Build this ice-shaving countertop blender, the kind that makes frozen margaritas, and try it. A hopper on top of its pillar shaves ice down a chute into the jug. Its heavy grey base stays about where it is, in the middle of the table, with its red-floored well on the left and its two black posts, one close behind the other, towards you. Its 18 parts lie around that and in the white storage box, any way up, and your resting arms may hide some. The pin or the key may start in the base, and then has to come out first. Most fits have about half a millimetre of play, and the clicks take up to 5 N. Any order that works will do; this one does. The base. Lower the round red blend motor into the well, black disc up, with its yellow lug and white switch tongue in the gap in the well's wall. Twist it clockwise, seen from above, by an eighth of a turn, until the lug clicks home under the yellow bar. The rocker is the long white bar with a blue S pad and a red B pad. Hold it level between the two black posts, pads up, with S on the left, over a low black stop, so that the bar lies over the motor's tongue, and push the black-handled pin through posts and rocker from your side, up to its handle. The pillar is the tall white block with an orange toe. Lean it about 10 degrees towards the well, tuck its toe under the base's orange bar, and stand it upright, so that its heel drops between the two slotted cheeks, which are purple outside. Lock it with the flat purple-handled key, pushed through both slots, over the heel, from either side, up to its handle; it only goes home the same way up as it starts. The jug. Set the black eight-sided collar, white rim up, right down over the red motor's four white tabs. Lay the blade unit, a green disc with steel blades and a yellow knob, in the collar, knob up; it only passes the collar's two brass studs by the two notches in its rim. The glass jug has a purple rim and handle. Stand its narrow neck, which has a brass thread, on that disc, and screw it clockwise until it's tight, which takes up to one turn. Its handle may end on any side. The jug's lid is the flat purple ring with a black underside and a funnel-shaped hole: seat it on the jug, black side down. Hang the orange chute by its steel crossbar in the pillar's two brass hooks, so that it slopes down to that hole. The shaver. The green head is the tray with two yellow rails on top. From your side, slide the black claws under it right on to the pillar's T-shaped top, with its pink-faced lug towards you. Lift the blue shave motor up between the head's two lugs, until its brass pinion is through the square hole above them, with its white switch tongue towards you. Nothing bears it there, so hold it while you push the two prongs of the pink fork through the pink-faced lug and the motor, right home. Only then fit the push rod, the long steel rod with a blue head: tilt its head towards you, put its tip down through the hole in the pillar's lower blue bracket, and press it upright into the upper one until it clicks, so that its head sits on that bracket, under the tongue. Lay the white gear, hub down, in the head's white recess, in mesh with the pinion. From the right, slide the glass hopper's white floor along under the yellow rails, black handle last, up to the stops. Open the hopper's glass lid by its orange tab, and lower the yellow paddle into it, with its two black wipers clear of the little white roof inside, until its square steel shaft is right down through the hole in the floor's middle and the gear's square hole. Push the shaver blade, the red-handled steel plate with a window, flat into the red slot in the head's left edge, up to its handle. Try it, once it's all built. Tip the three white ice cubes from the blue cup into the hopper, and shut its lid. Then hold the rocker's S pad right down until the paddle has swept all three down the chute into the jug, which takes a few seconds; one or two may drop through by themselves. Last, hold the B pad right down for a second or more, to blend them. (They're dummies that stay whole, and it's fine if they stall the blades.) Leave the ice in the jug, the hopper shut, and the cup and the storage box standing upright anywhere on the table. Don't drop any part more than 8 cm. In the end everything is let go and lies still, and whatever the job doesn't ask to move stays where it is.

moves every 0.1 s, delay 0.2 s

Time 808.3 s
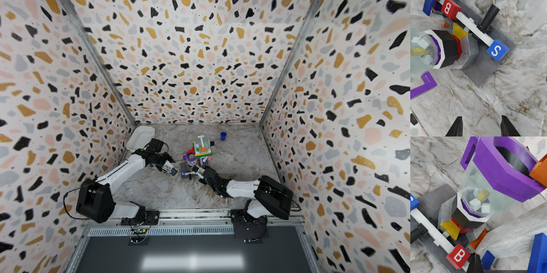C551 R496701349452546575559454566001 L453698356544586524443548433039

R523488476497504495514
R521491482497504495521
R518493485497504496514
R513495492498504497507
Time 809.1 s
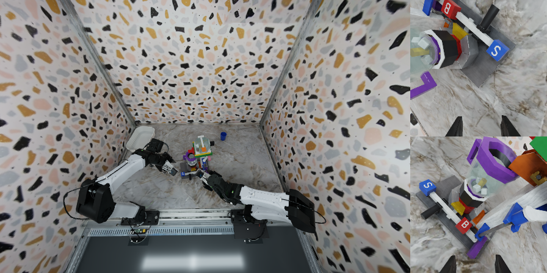C551 R504694338454550573557453568039 L453698355544586524443548433039

R500490500501502502500
R500490500501502502500
R500490500501502502500
R500490500501502502500
R500489500501502502500
R500490501501502502500
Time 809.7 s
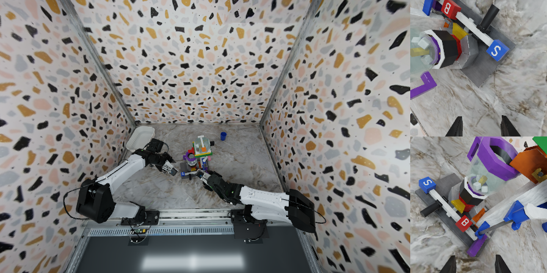C551 R504694338455551573557453567039 L453698355544586524443548433039

R501493501
R501497500
R501498500
R501497500
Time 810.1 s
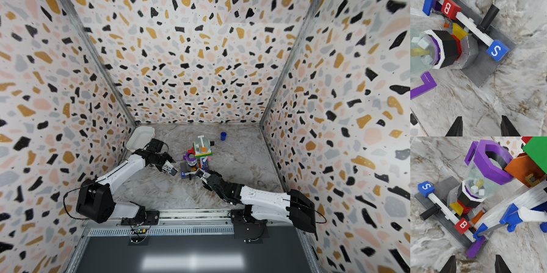C551 R504693338455550574558453567039 L453698355544586524443548433039

R501497500
R501497500
R501497500
R500497500
R500497500
R500498500
R500498500
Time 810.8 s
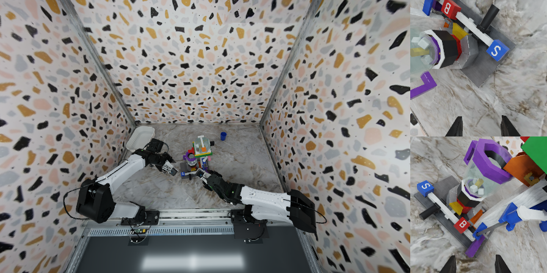C551 R504692338456550575559453566039 L453698355544586524443548433039

R500498500
R500498500
R500498500
R500498500
R500498500
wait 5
